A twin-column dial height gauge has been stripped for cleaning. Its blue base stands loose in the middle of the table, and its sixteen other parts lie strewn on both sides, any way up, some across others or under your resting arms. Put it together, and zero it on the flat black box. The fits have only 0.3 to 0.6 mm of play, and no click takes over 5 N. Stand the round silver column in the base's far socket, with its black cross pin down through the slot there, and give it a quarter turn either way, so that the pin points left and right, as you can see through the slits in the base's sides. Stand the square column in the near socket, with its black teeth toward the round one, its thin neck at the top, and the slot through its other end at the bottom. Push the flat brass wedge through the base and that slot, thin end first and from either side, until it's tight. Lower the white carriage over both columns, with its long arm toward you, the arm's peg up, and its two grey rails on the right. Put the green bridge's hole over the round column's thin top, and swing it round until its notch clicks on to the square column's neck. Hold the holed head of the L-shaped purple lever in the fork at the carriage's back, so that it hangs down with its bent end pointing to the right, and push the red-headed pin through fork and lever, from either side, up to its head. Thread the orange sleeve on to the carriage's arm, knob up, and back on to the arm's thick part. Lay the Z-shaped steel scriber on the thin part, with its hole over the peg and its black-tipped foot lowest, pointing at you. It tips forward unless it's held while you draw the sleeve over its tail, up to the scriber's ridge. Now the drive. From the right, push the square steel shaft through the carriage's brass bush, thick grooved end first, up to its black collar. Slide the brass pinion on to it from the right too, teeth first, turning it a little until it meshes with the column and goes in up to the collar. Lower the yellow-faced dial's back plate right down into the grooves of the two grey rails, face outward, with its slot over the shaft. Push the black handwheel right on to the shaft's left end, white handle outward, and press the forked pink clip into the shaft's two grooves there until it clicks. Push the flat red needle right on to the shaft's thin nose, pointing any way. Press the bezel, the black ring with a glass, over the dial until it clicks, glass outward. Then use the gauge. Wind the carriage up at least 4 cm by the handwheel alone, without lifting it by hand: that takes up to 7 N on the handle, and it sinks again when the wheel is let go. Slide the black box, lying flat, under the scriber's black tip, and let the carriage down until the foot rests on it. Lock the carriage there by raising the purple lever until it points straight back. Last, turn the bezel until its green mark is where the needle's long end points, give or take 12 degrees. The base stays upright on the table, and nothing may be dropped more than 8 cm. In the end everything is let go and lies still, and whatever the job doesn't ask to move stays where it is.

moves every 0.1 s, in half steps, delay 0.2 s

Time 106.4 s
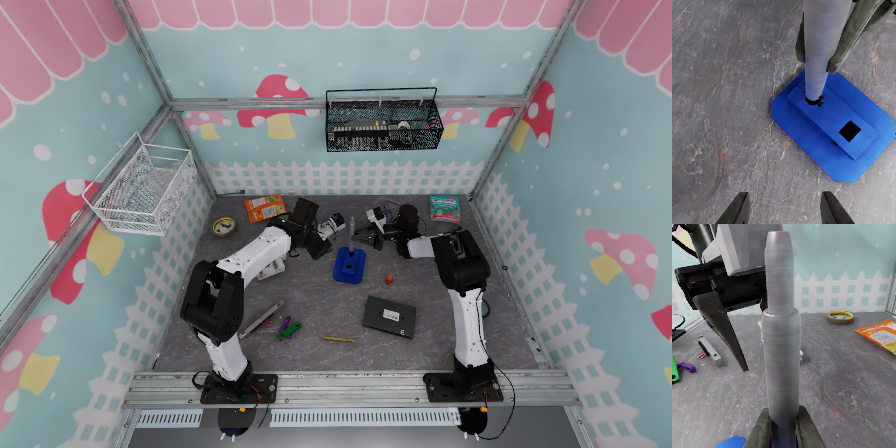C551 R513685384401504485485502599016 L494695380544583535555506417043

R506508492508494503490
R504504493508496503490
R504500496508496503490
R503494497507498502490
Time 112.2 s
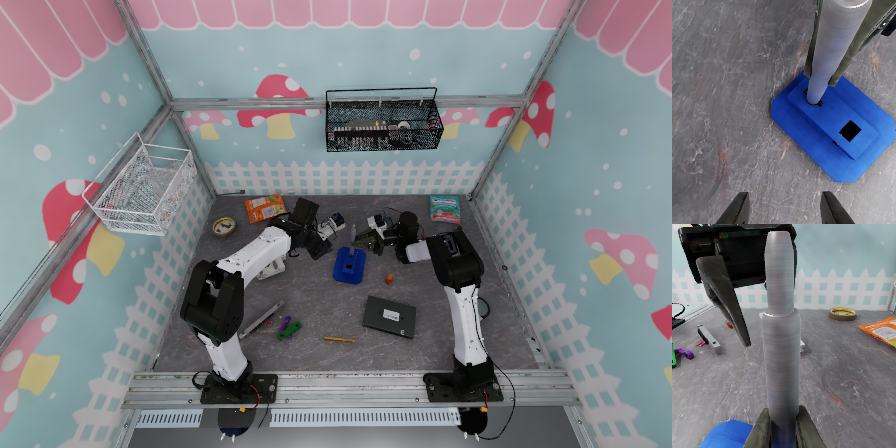C551 R514692383401503485485499599016 L494695380544583535555506417043

R499496499
hold
hold
hold
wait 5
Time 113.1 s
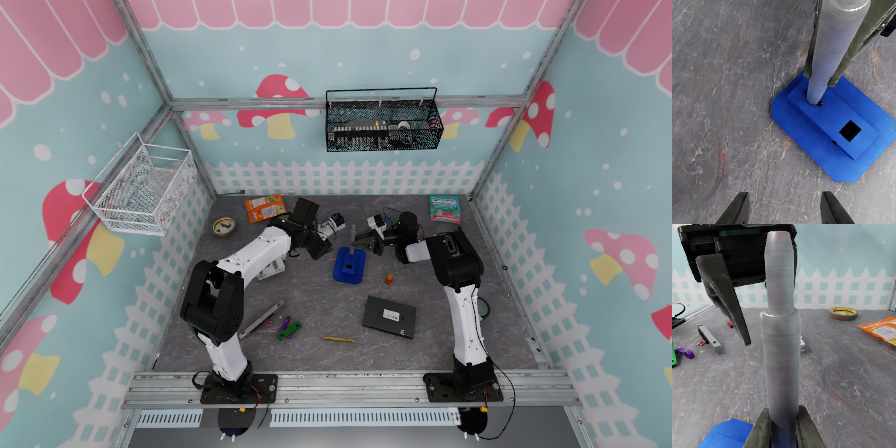C551 R514692383401503485485499599016 L494695380544583535555506417043

hold
R500502500
R500504500
R500508500
R500510500
R500512500
R500512500
R500510500
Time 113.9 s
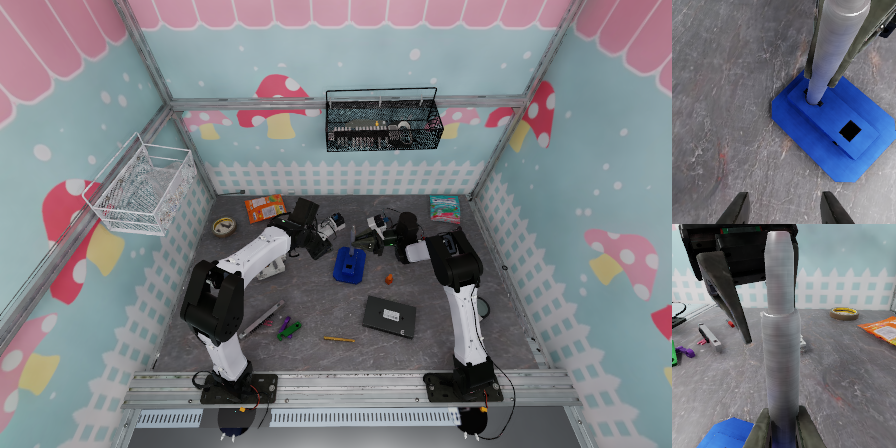C551 R514693383401503484484498599016 L494695380544583535555506417043

R500512500
R500508500
R500506500
R500504500
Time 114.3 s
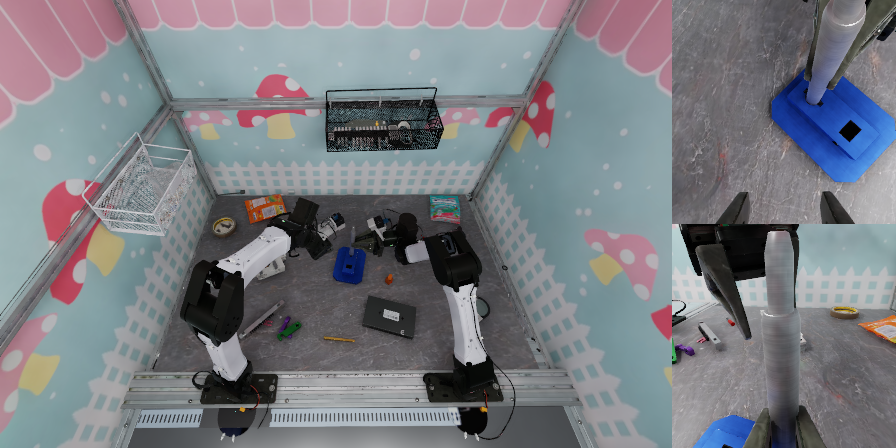C551 R514694383401503484484498599016 L494695380544583535555506417043

R500504500
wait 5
R500506500
R499510501
R499516501500504500490
R499516501
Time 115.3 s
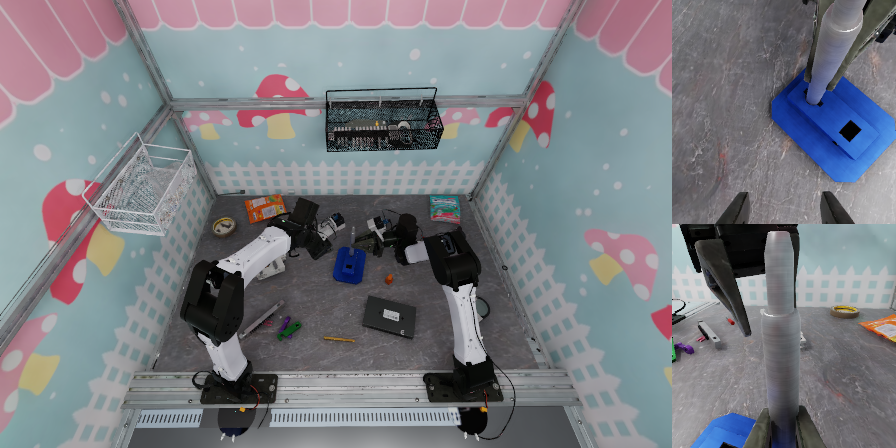C551 R514695383401503484484498599016 L494695380544583535555506417043

R500516500
R500516500499504501490
R500512500
R500508500
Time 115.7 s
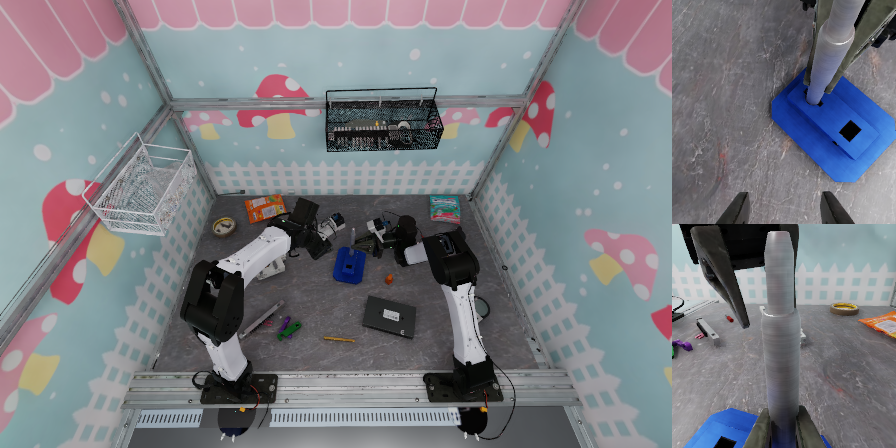C551 R514697383401503485485498599016 L494695380544583535555506417043

R500504500
R500504500
R500504500
R500504500
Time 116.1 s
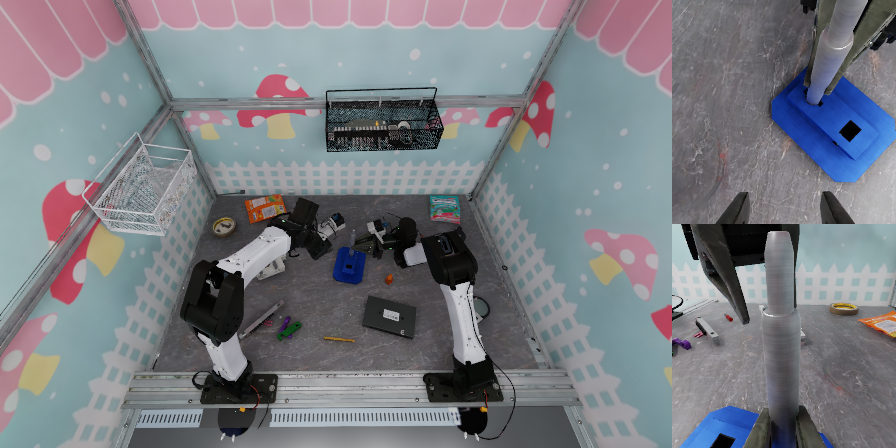C551 R514698383401502485485498599016 L494695380544583535555506417043

R500504500
R500504500
R500504500
R500504500
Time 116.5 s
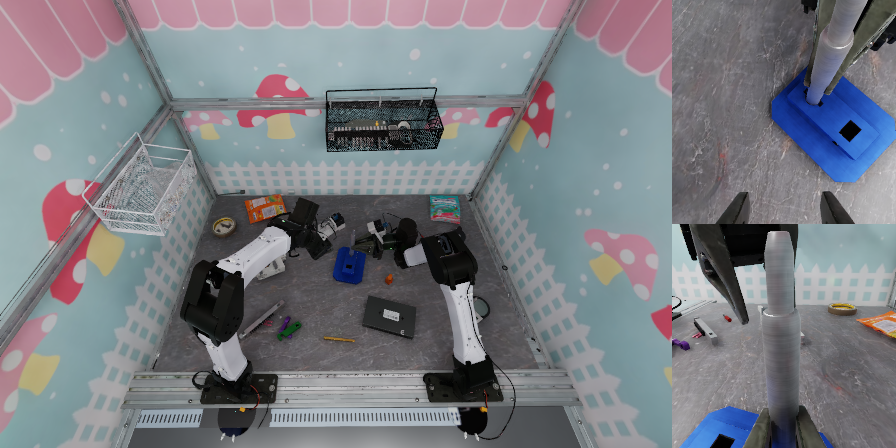C551 R514698383401502486486498599016 L494695380544583535555506417043

R500504500
R500504500
R500504500
R499502501499516499490
R500500503496532498490
R498500504497546500490
R497498506500550500490
R498498504500552500490
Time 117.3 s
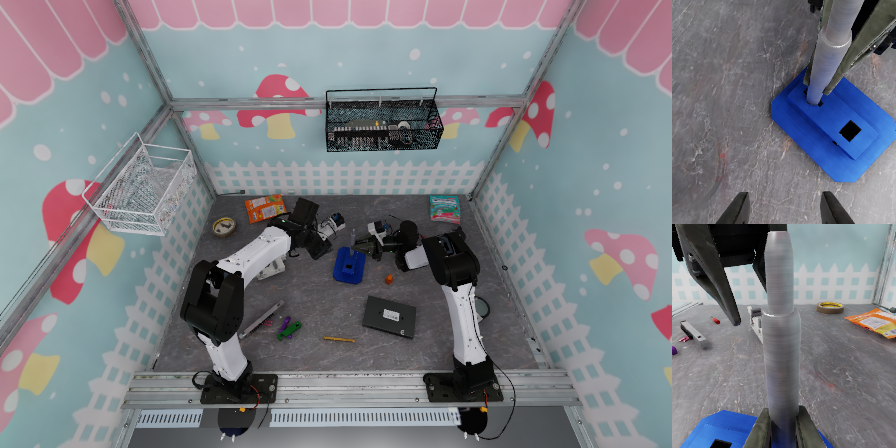C551 R514698383400502500500498600016 L494695380544583535555506417043

R500498506499552501490
R498498507499552501490
R498496507499552501490
R498496507499552501490
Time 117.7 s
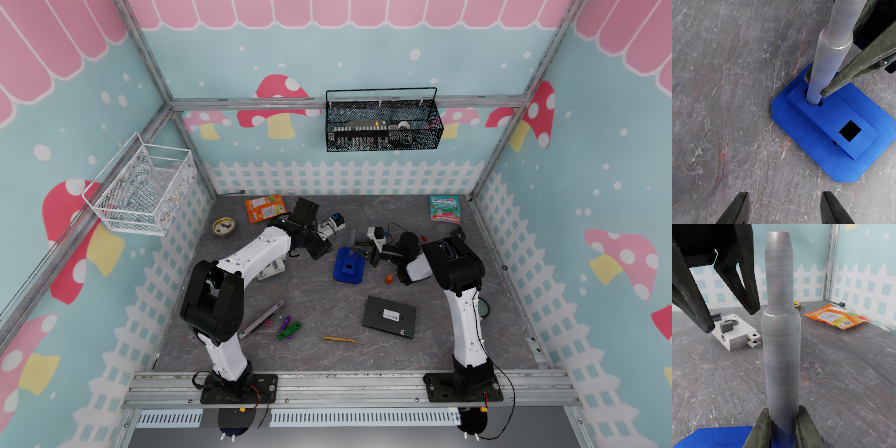C551 R513698383404502528528498596016 L494695380544583535555506417043

R498496507497552503490
R498496507497552503490
R500496508497554503490
R500496508496554501490
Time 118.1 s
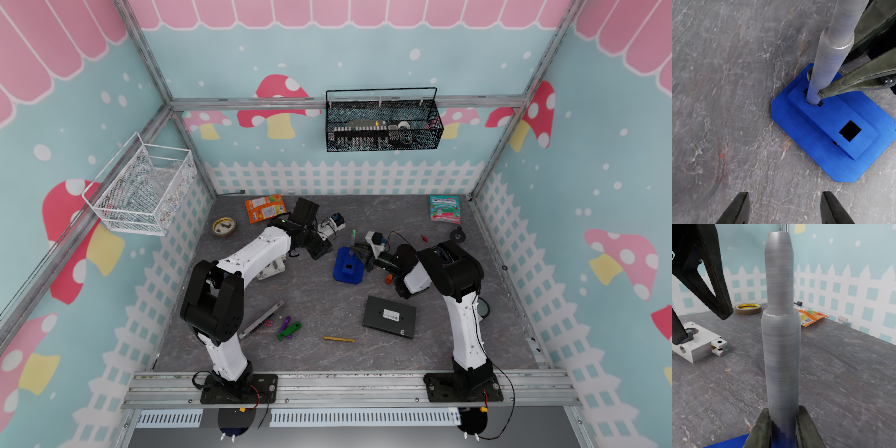C551 R513698384415501553553498585016 L494695380544583535555506417043

R500496508496556501490
R500496508496556501490
R501496507497556503490
R501496507497554503490
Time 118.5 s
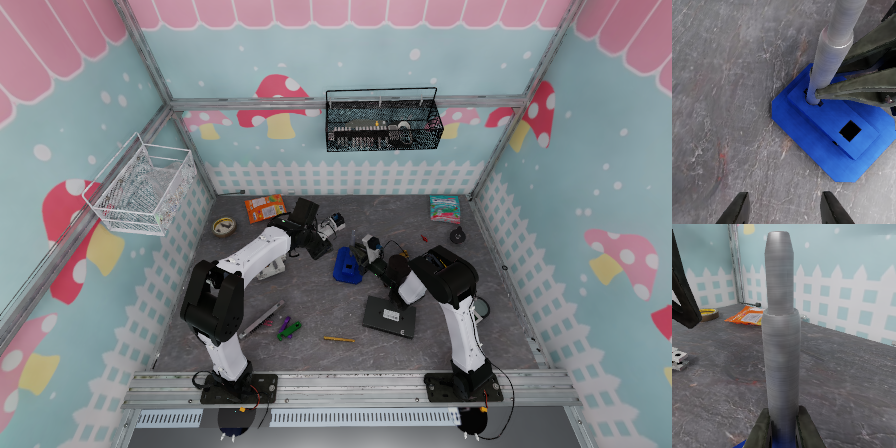C551 R512698385434501575575498566016 L494695380544583535555506417043

R501496507497554503490
R501496507497554503490
R501498507497554503490
R501498507497556503490
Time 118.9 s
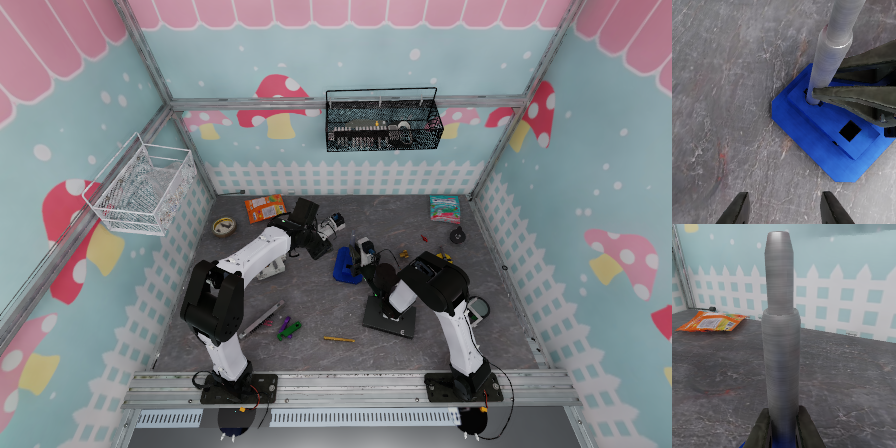C551 R512698386458502591591499542016 L494695380544583535555506417043

R501498507498556504490
R500498506500540503490
R500498506500522503490
R498498504500508503490
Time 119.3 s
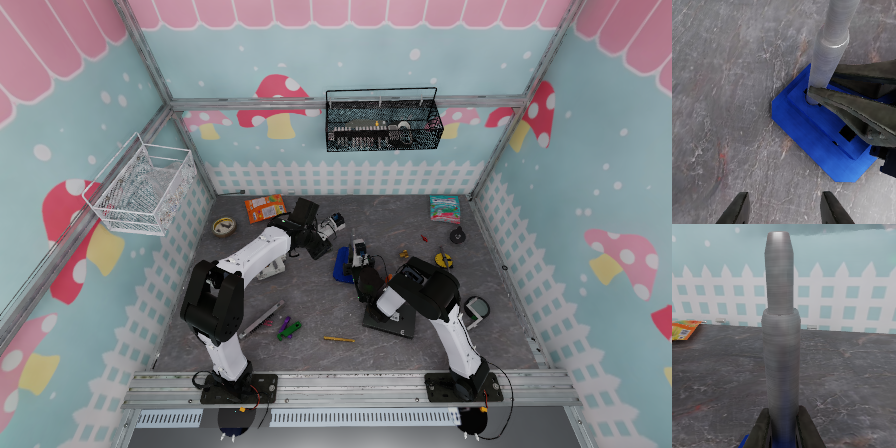C551 R512698386484502599599499516016 L494695380544583535555506417043

R496498504
R496498504
R496498504
R496498504
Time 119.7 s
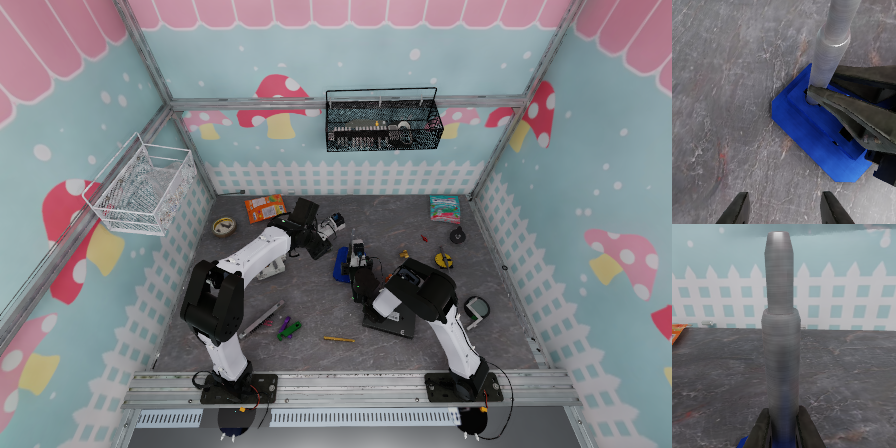C551 R512698387487503599599499513016 L494695380544583535555506417043

R496496504
R494498503
R494498503
R494496503
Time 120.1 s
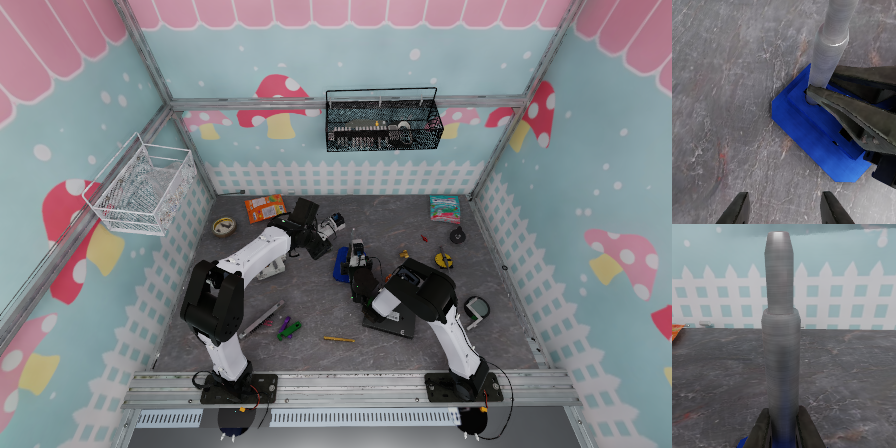C551 R512698387488503599599499512016 L494695380544583535555506417043

R497498503
R497498503
R497496503501498501514 L478512482493500507500
R497496503501498501513 L456526465488500514500
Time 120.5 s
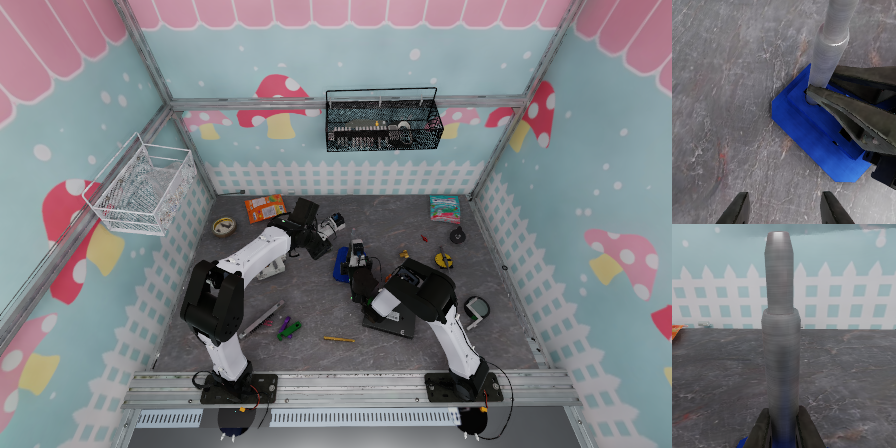C551 R512698387489503599599499511016 L494695380544583535555506417043

R496498501501498501510 L439536450482500519500
R503490483 L430540437480498522500
R507486466 L421530434481498521500
R511486454 L424522434482498519500
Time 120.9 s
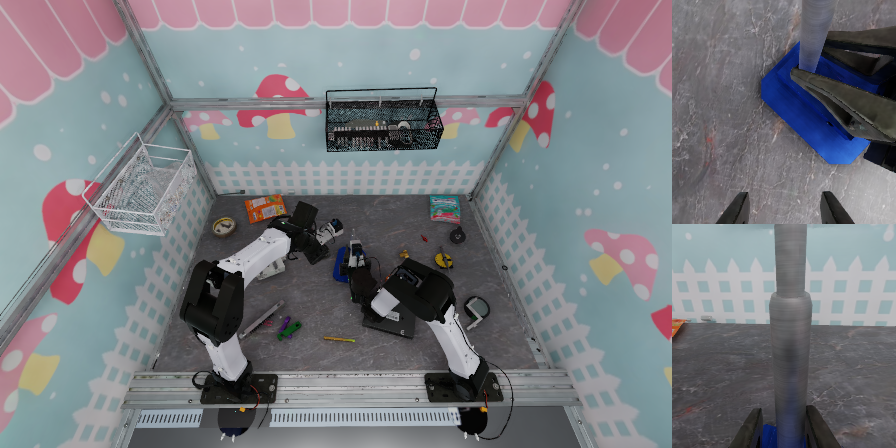C551 R511699387487504599599499513027 L490700375540587529554503416043

R508480459504502504500 L424522431482498519500
R508468476507502507500 L426524430480496519500
R512460492508504509500 L427526429480496519500
R513458496510506510500 L426524427478494518500
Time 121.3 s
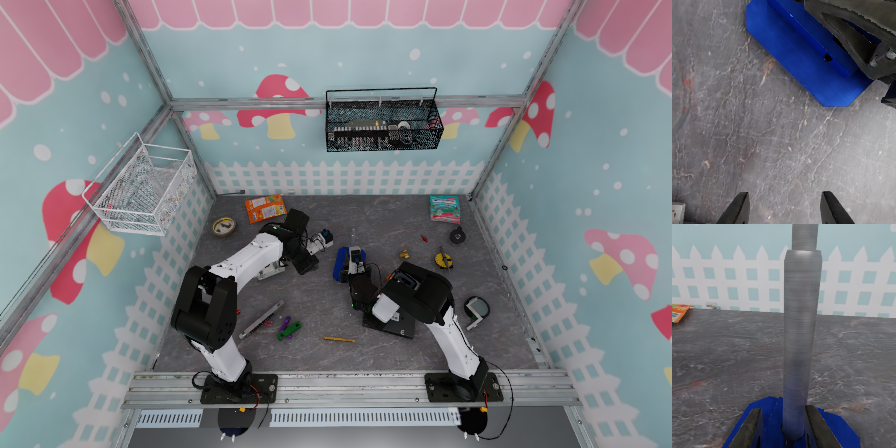C551 R511703382485507599599496516027 L480704366531593520555500417043

R513458496510506510500 L426524424477492519500
R513458496510506510500 L428520427478492518500
R510462496508504509500 L430520426478490518495
R507470496505504506500 L429520422477488519495
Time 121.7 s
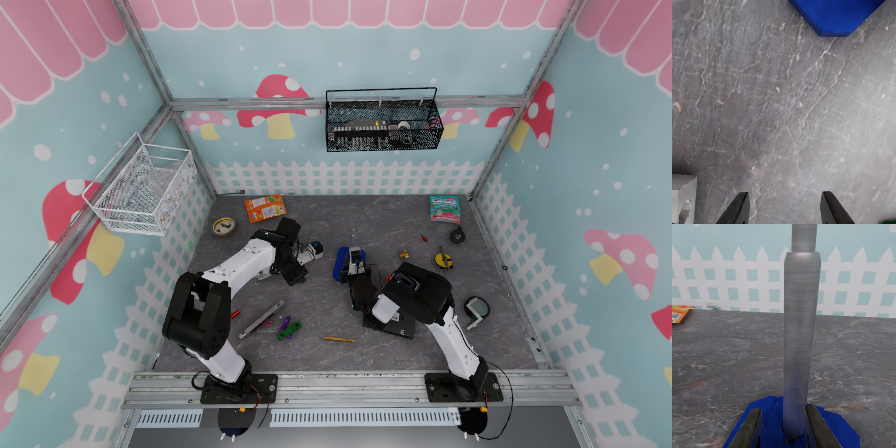C551 R511702382485506599599497515027 L469709355521597510559495419043

R503484497 L441514435481490515500
L445512439483490514500
R499506499 L449512443484488512500
R497506497 L451512442484488512500
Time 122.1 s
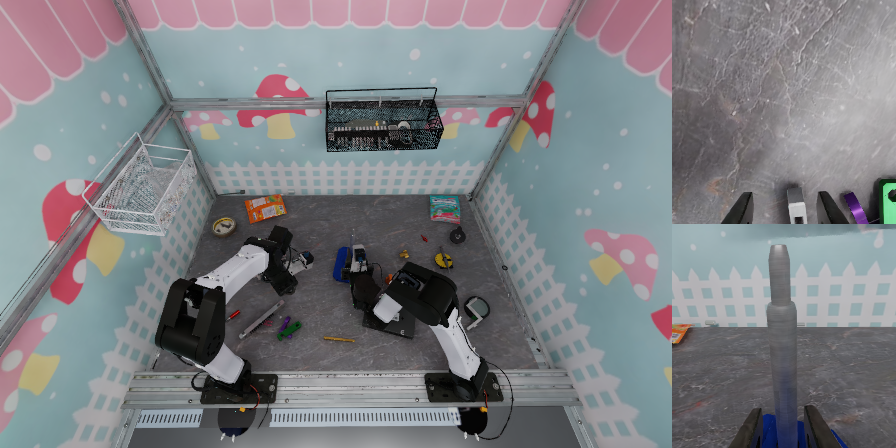C551 R513697381488502599599501512027 L461712347514599502563493423038

R496506498 L460508452487490510500
R496506498 L466504458488490508500
R497506500 L470504462488490508500
R499506501 L471504461488490508500
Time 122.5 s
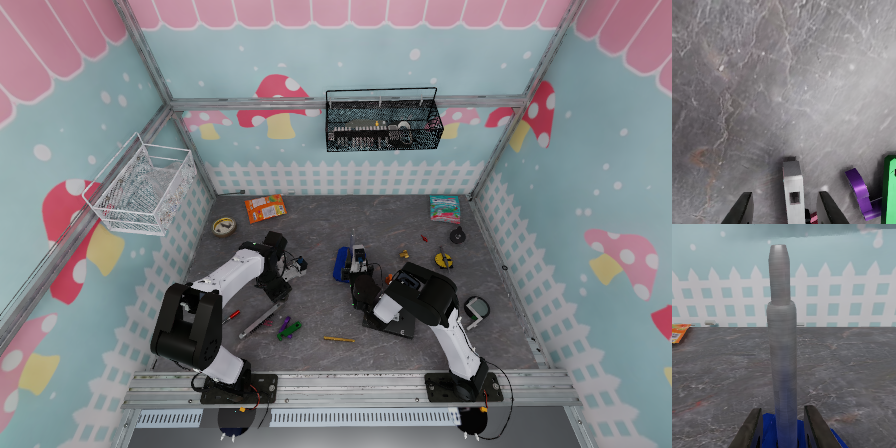C551 R512697381487502599599501513027 L456714342510599498566491425038

R499506501 L471504461490490507500
R499504501 L473502462490490507500
R500504500 L474502464491490508500
L475502465491490508500
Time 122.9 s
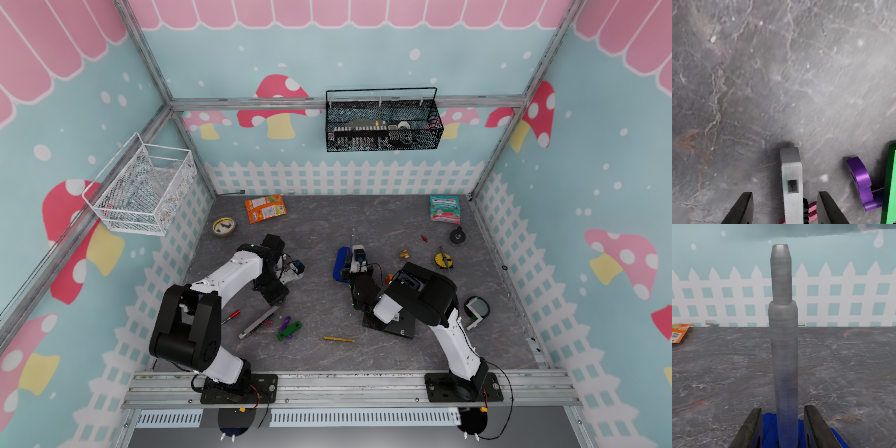C551 R512697381487502599599500513027 L454715339508600495568491427038

L475502465490490507500
L480500470491492505500
L482498475493494504500
L486498477494494503500
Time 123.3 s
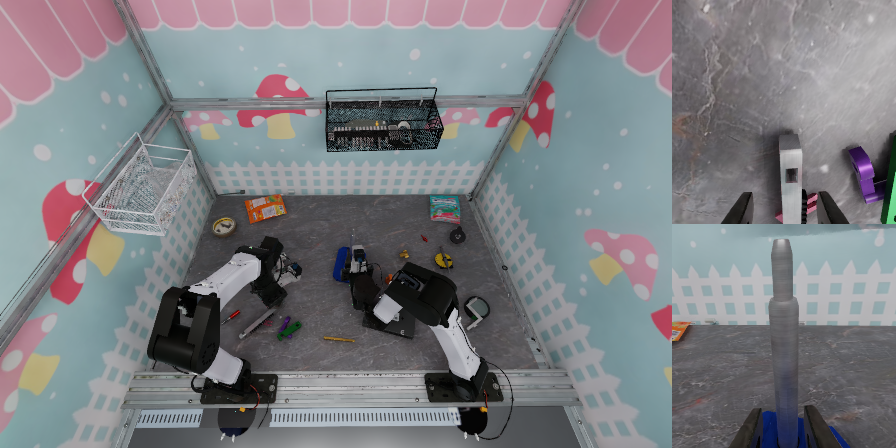C551 R512697381487503599599500513027 L452715337506600493570491429038

L486498477494494503500
L488498478494494503500
L488498478494494503500
L491498481496496501500
L493498487
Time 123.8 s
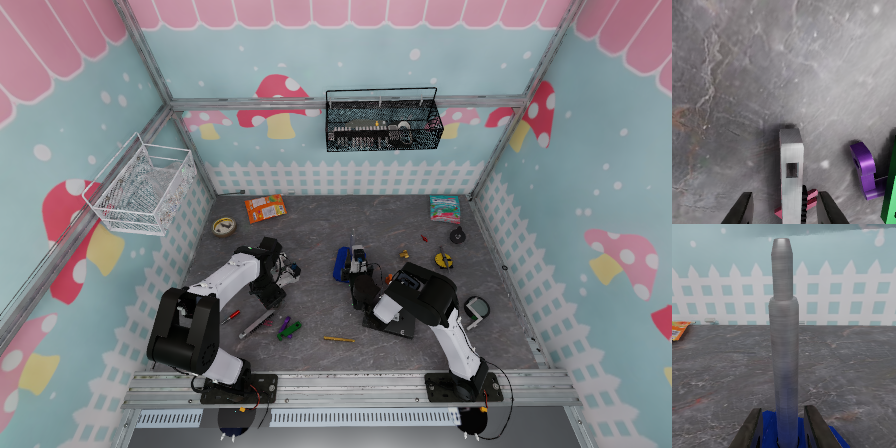C551 R512698381487503599599500513027 L451715336506600492571490430038

L496500493
hold
hold
hold
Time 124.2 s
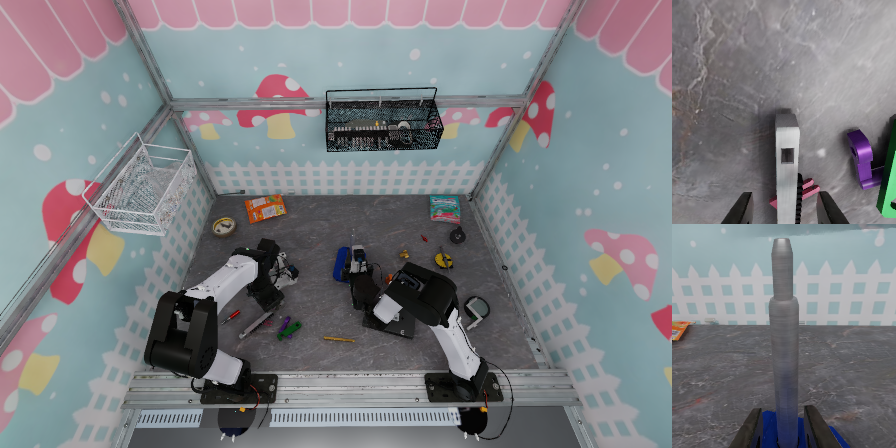C551 R512698381487503599599500513027 L450715334505599491572490431038

hold
L503502500503500503500
L506502500505502506500
L507502502510502507500
L510500507514502509500
L510500510511502506500
L507500510508500503500
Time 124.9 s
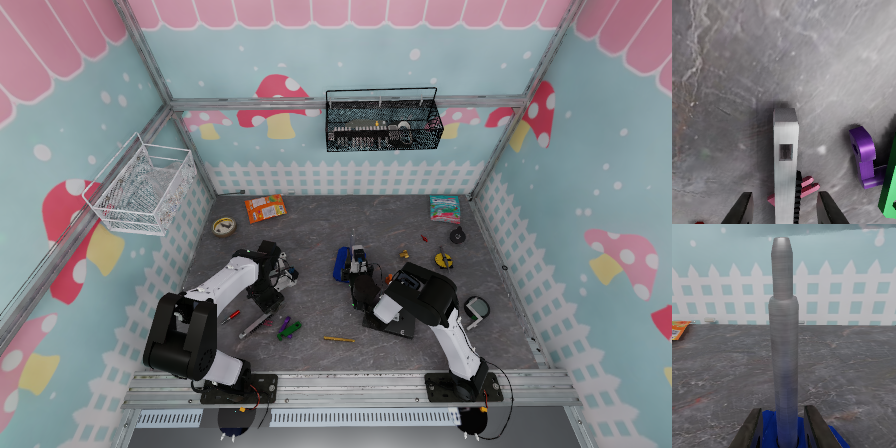C551 R512698381487503599599500513027 L450715333502600492572493431038

L505500511
L505500509
L505500509
L505500506
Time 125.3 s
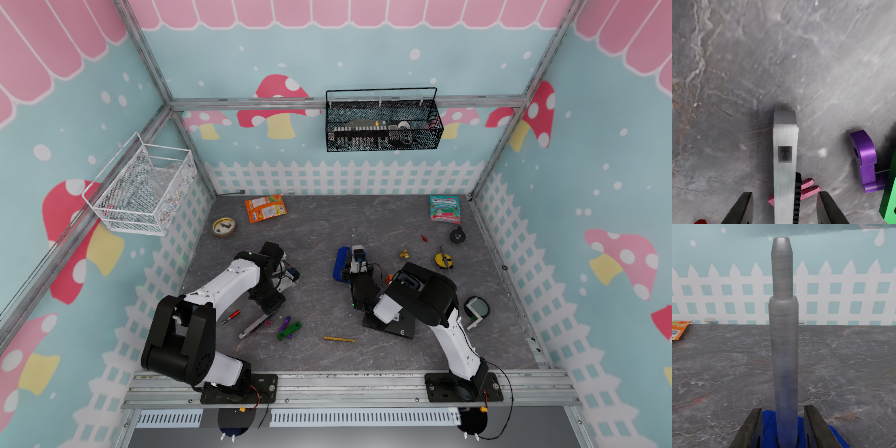C551 R512698381487503599599500513027 L450715333500600494573496431038

L504500504
hold
hold
L500512500
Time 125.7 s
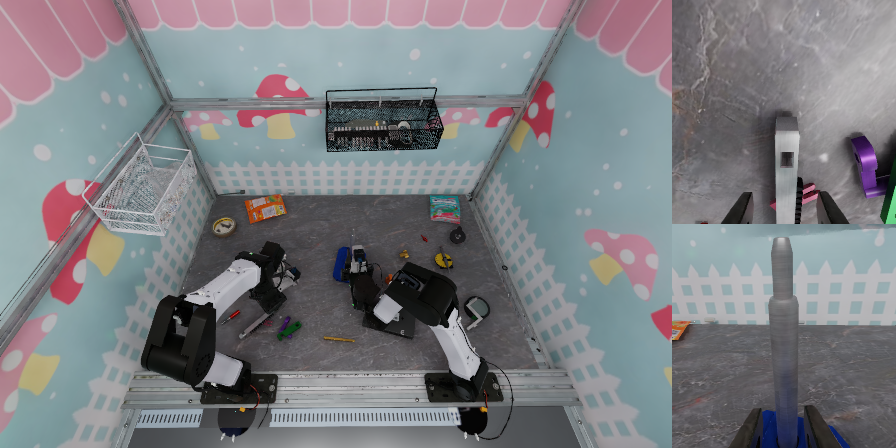C551 R512698381487503599599500513027 L451715334501600496572497431038

L500520500
L499526499
L501524501
L500524503
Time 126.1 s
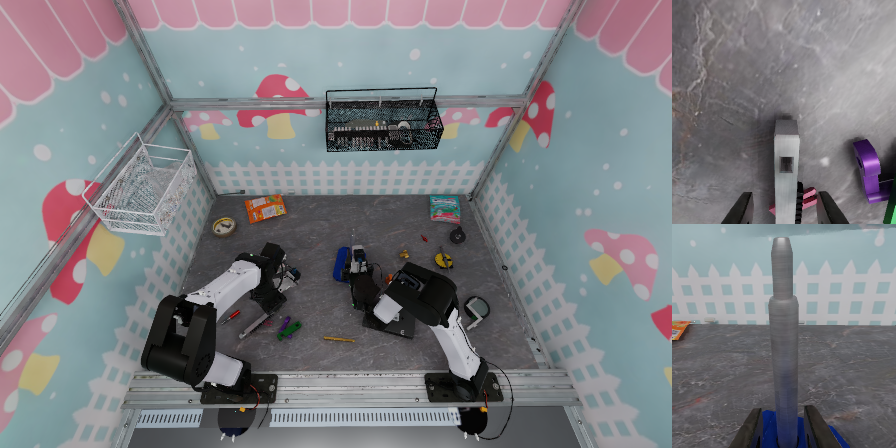C551 R512698381487503599599500513027 L451717334501600496572497431038

L500524503
L500526500
L500528500
L500524500
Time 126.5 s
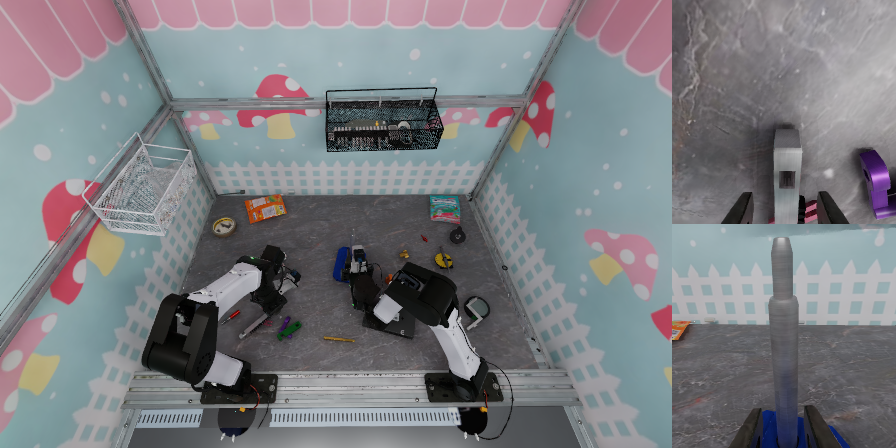C551 R512698381487503599599500513027 L451720334501600497572497431038

L500516500
L501510501
L500508500
L499508499
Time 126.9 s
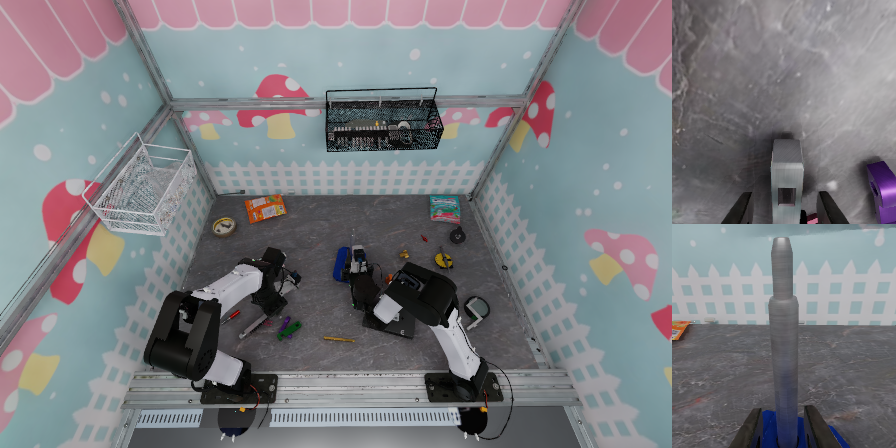C551 R512698381487503599599500513027 L451722334501600497572498431038

L499508499
L500508497
L500504500
hold
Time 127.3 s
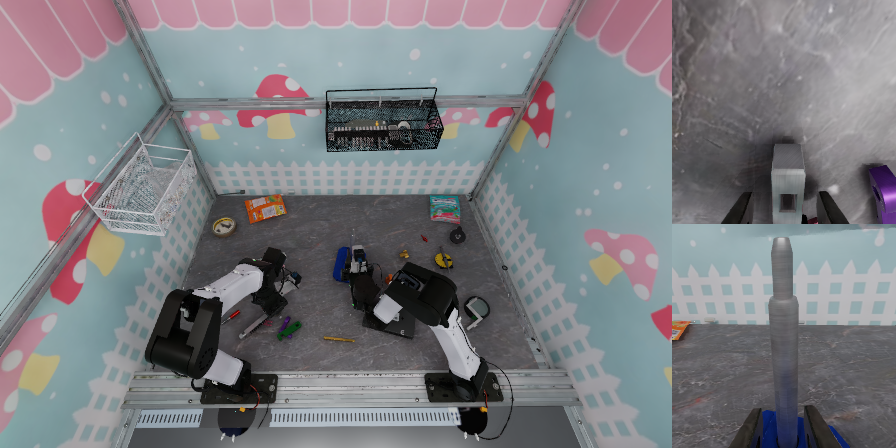C551 R512698381487503599599500513027 L451723334501600496572497431038

hold
L500500500500500500467
L500500500500500500467
L500500500500500500485
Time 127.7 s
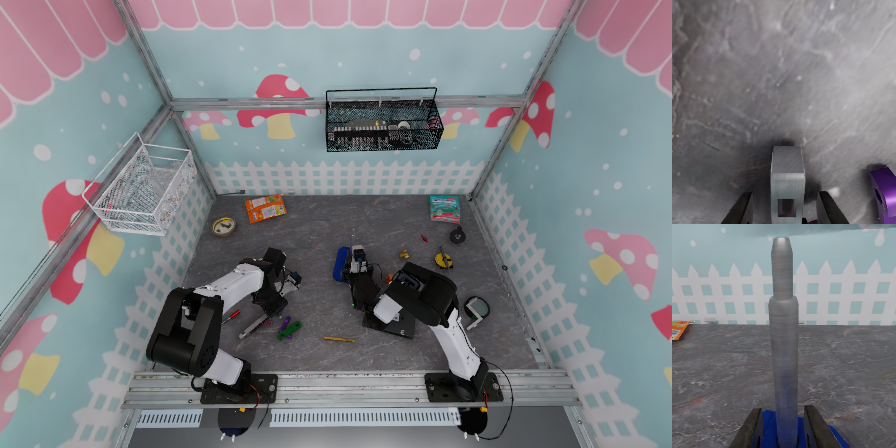C551 R512698381487503599599500513027 L451723334501600496572497431021

L500498500500500500488
L500500500500500500488
L500498500500500500488
hold
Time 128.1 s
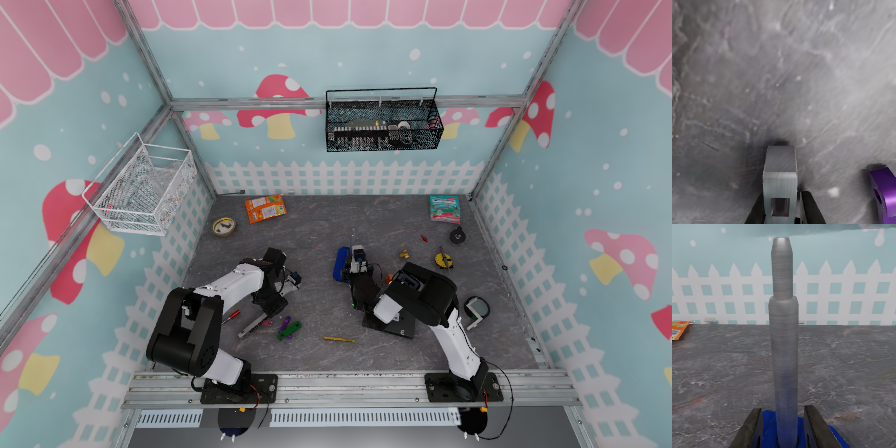C551 R512698381487503599599500513027 L451723334501600496572497431019

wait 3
L500500500500500500520
L500500500500500500520
L500484500500500500516
L500468500
L500452503
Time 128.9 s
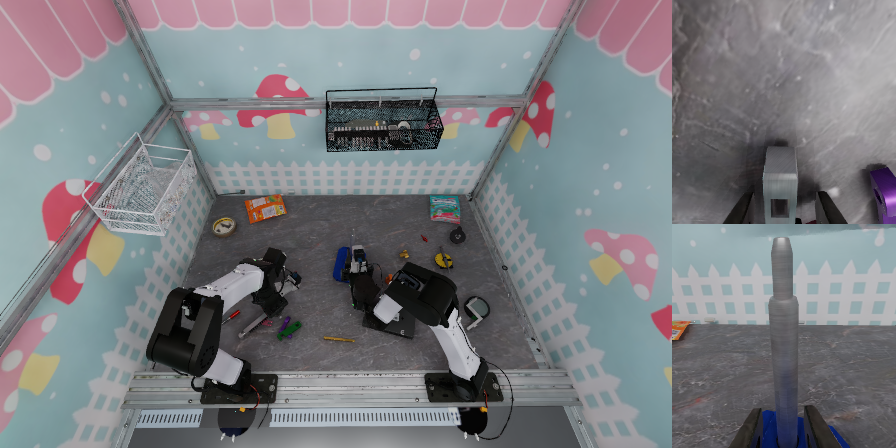C551 R512698381487503599599500513027 L451723334501600496572497431037

L498440507
L497454503
L497472497
L497486491
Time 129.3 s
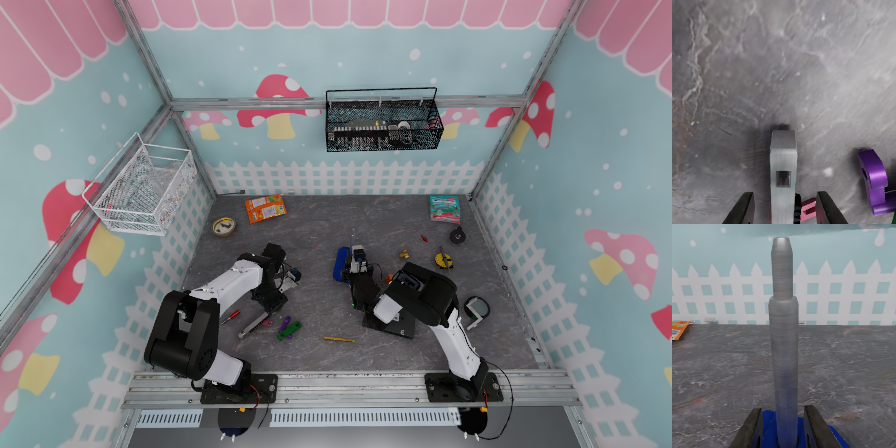C551 R512698381487503599599500513027 L451716335501600496572497431037

L499490496
L500490500
L500490503
L501490504
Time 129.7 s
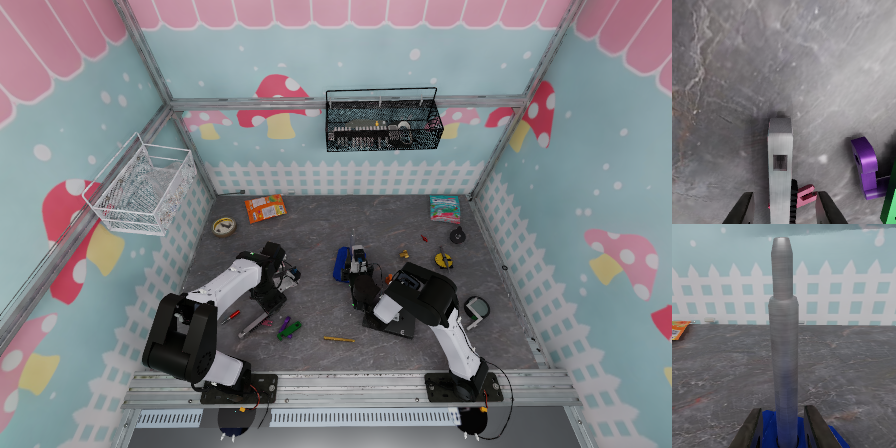C551 R512698381487503599599500513027 L451716334500600494572496431037

L501492504
L501496504
hold
hold
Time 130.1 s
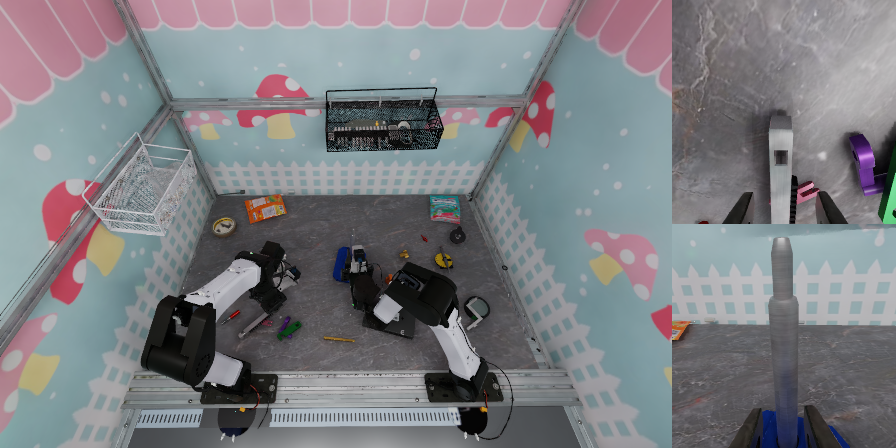C551 R512698381487503599599500513027 L451715334501600496572497431037

hold
L499512501
L497524503
L497530503501502501500
L496536498
L496538496
L496538496
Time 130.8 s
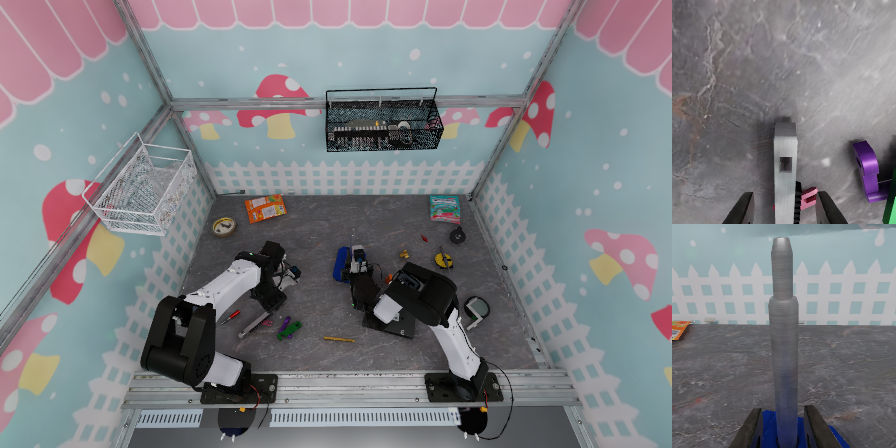C551 R512698381487503599599500513027 L451716335501600498572498430037

L497538494
L496538493
L497536491
L497530491
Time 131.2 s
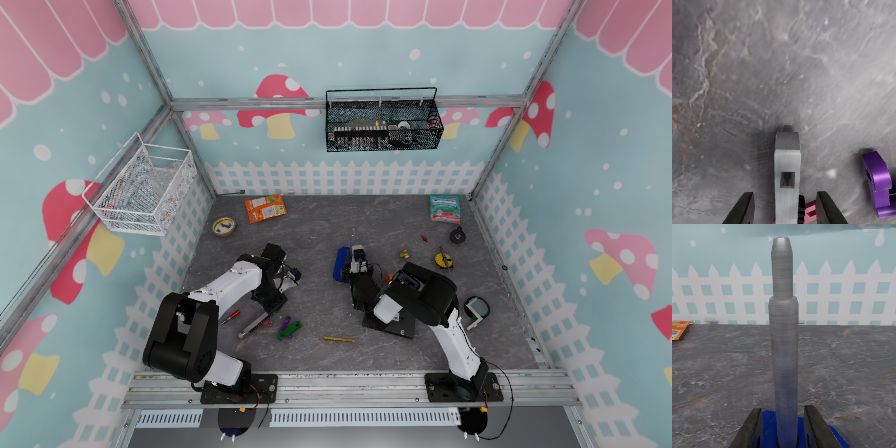C551 R512698381487503599599500513027 L451719335500600498572498430037

L497524491
L496520490
L496520490493502501500
L496518490494502503500
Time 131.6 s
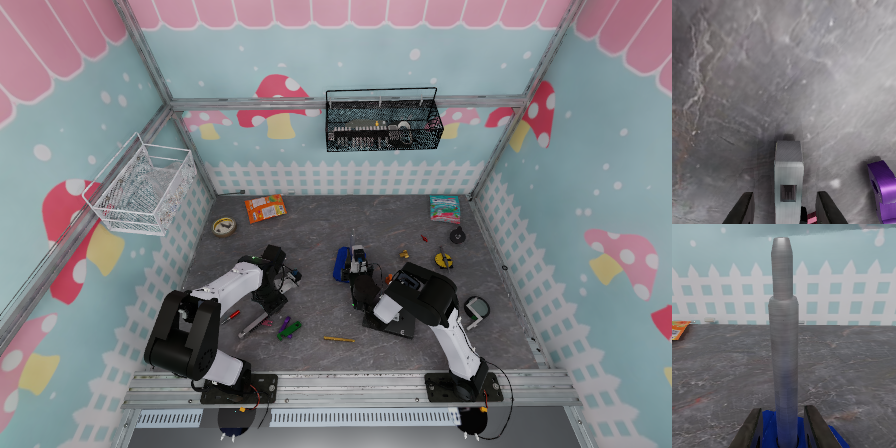C551 R512698381487503599599500513027 L451721336501600498572499430037

L497510494
L499504496
hold
hold
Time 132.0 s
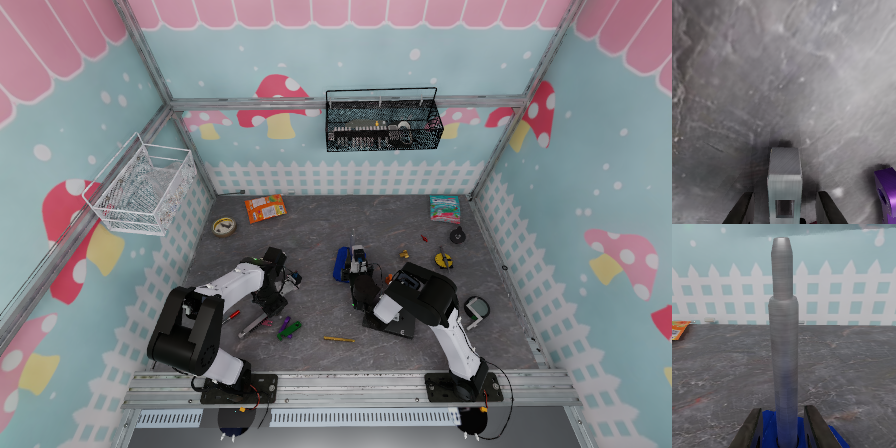C551 R512698381487503599599500513027 L450723334499600496571498430037

L500500500500500500468
L500498500500500500468
L500500500500500500485
L501498499499498499493
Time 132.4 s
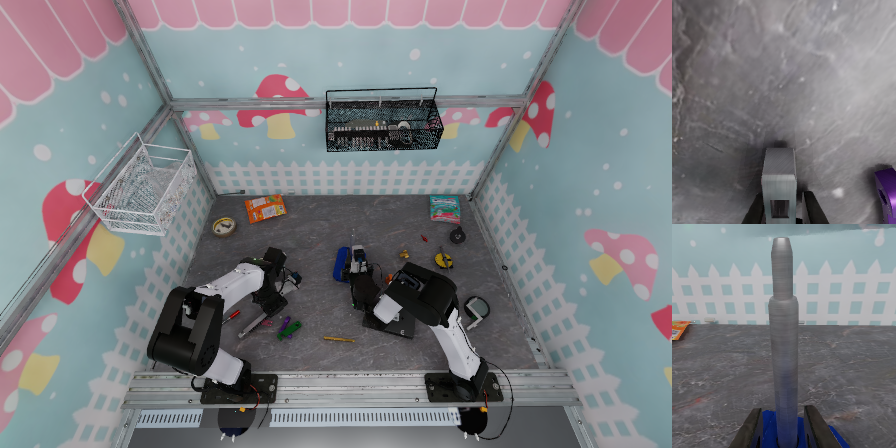C551 R512698381487503599599500513027 L450723335499600496571498429014

L501500499499498499493
L501498499499498499493
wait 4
R488488487496498507500 L501474499
R475476474491498514500 L500448500
R460474469487498524500 L509428524504490493490
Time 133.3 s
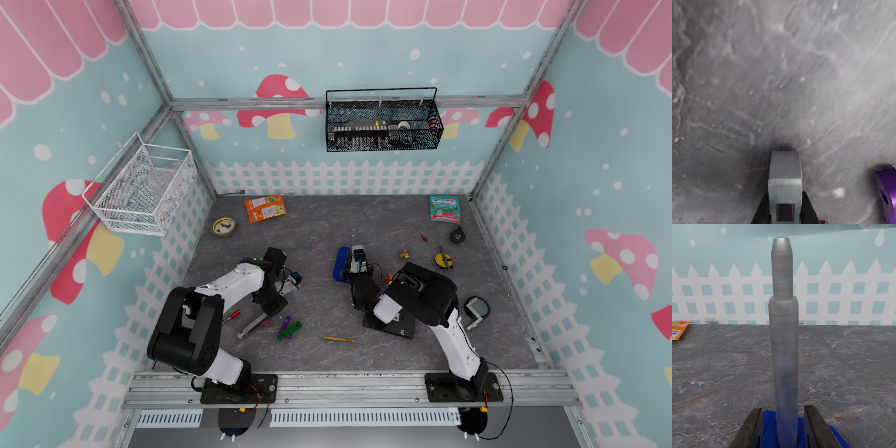C551 R512697381487503599599500513027 L450723334499600495571497430014

R449482469481498529500 L518416549515480486490
R464504482481500521500 L516436543513480488490
R464506488477504522504 L520446547513476485490
R462502486475506526500 L525450553512472481490
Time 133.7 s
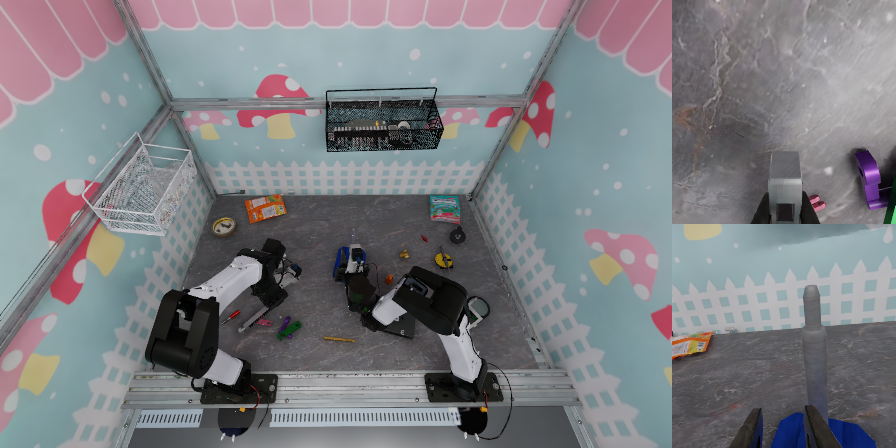C551 R506691376483506598598514516027 L453713339504600499574496433014

R462496486478504523500 L524454557515472481490
R461490482480504525505 L528452567515470478490
R467494482478506526500 L528452570515468475490
R474498484480508522500 L526456566513472476490
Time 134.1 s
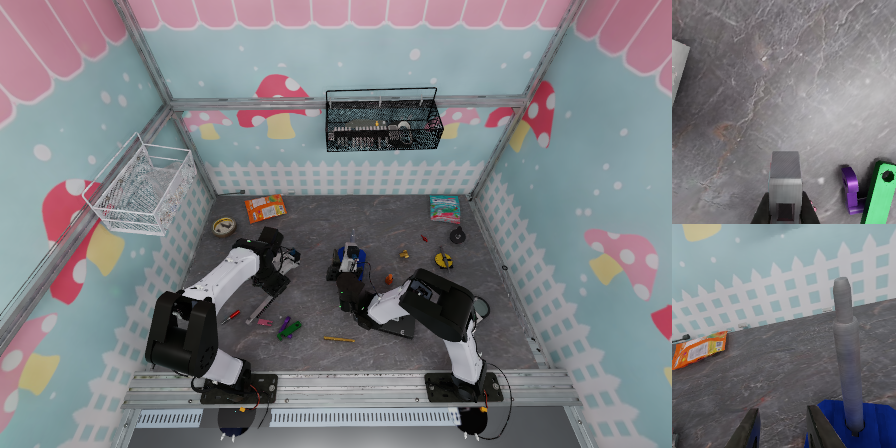C551 R501688375483512598595527513033 L456707345512599504581492442014

R472492479480508522500 L526448571515470475490
R475488477480508522500 L529442577515470472490
R478488480482508519500 L526446571515472475490
R481482477484510521500 L526442574515472472490
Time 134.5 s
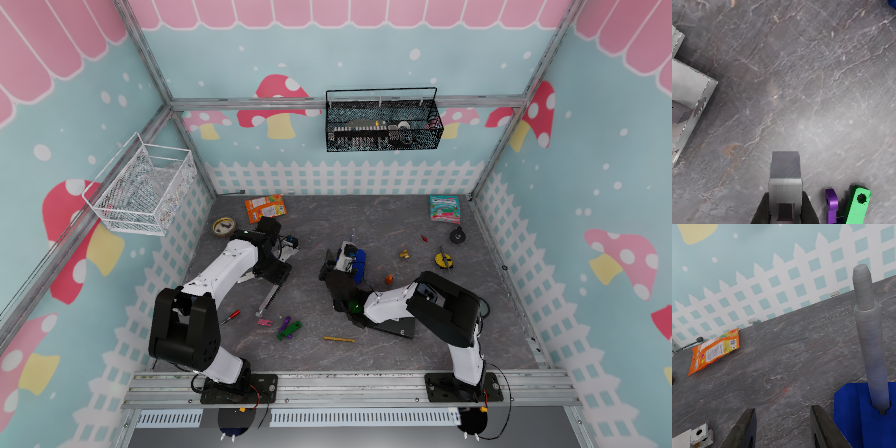C551 R497686373483519597591540508035 L460701354522597510588485454014

R482482475482510522500 L526438574515472469490
R486482477485510519500 L525440573515474472490
R488476473484512521500 L525434576516474471490
R491472470484514521500 L526428577516472468490
